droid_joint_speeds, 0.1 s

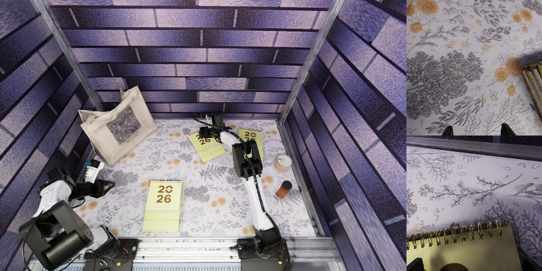R joints 17 147 116 -15 -12 8, 616 -85 24, 61 39 -69, 32 -92 -23, 85. L joints 42 73 42 -51 45 51, 234 358 107, 54 -44 -71, -32 -89 32, 43. Camera -124 -55 882, 64 -1 -77, 0 -100 1

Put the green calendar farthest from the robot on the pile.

[0.19, -0.01, -0.02, -0.01, -0.03, -0.03, 0.09, 0.00, 0.00, 0.00, 0.00, 0.00, 0.00, 0.55]
